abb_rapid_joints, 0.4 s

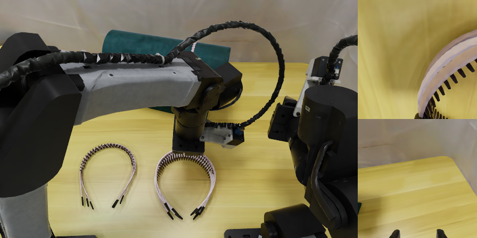R joints 11 22 29 -35 25 10, 219 -260 208, 87 -26 -42, -27 -96 3, 31. L joints -55 112 81 -59 -1 41, 210 -61 51, 1 1 -100, -99 10 -1, 5. Camera -58 -21 592, 54 -4 -84, -4 -100 2
T_ROB_R: MoveAbsJ [11.1,21.6,29.1,-35.1,25.2,10.3], vmax, fine, tool0;
T_ROB_R: g_MoveTo 31.3;
T_ROB_L: MoveAbsJ [-54.7,112.0,81.0,-59.2,-0.9,41.2], vmax, fine, tool0;
T_ROB_L: g_MoveTo 5.0;

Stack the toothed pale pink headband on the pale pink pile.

T_ROB_R: MoveAbsJ [11.1,21.6,29.1,-35.2,25.2,10.3], vmax, fine, tool0;
T_ROB_R: g_MoveTo 31.5;
T_ROB_L: MoveAbsJ [-54.8,112.1,80.5,-58.5,-0.9,41.3], vmax, fine, tool0;
T_ROB_L: g_MoveTo 0.0;
